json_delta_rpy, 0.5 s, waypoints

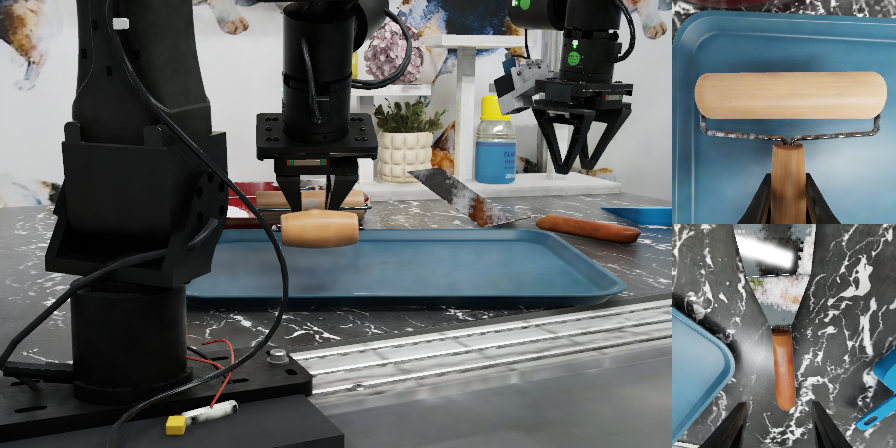R 280 -246 87, 7 3 -100, 30 -95 0, 51. L 238 91 55, 36 -13 -92, -33 -94 0, 23. Camera -454 385 187, 89 -41 -18, -42 -91 0

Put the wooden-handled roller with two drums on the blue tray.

{"right": {"position": {"x": 14.2, "y": 2.3, "z": -64.0}, "rotation": {"roll": 0.1, "pitch": -0.3, "yaw": 3.6}, "grip": 0.55}, "left": {"position": {"x": 10.9, "y": -5.0, "z": -32.0}, "rotation": {"roll": 0.6, "pitch": 0.2, "yaw": -0.2}, "grip": 0.00}}
